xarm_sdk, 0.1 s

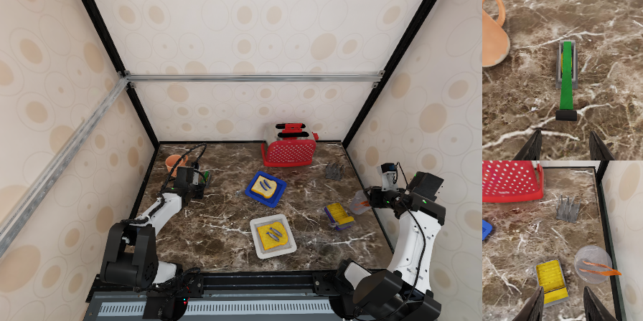R 257 -418 242, 71 -1 -71, -1 -100 0, 38. L 366 258 107, 63 -8 -77, -13 -99 0, 46. Camera -121 66 879, 64 -1 -77, -1 -100 0
right.set_servo_cartesian([257.4, -417.8, 241.5, -179.7, -45.1, -1.0])
right.set_gripper_position(349)
left.set_servo_cartesian([366.2, 257.5, 107.2, -179.7, -39.5, -7.8])
left.set_gripper_position(415)

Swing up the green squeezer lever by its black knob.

right.set_servo_cartesian([257.5, -417.6, 241.5, -179.6, -45.2, -1.0])
right.set_gripper_position(365)
left.set_servo_cartesian([368.3, 257.1, 110.4, -180.3, -39.9, -6.7])
left.set_gripper_position(412)
